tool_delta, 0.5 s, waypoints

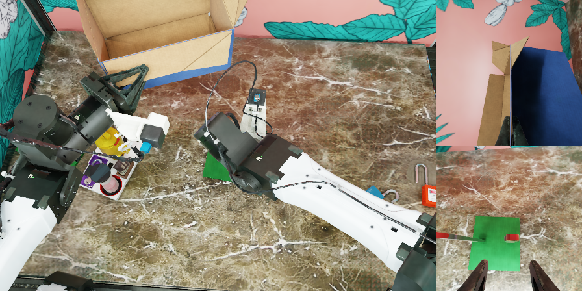R 55 695 335, 12 73 67, 98 0 -18, 44. L -140 515 371, 64 -1 76, 2 100 0, 3. Camera 873, -2 91 42, 100 2 0

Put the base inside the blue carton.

R510507491498504501501 L501500500500499501497
